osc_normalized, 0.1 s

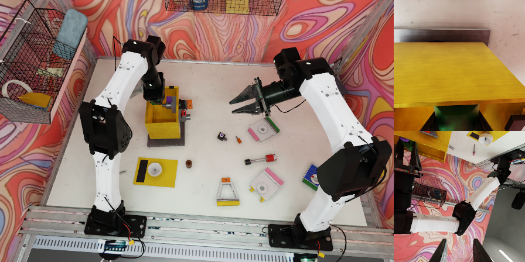R 307 -58 289, -18 91 -38, -93 -29 -24, 26. L 431 200 141, 7 -7 -99, 99 11 6, 36. Camera -87 24 853, 48 3 -88, 6 -100 0

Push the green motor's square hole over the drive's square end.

[0.000, 0.000, 0.000, 0.000, 0.000, 0.000, 0.42, 0.005, 0.003, -0.008, 0.000, 0.011, 0.001, 1.00]
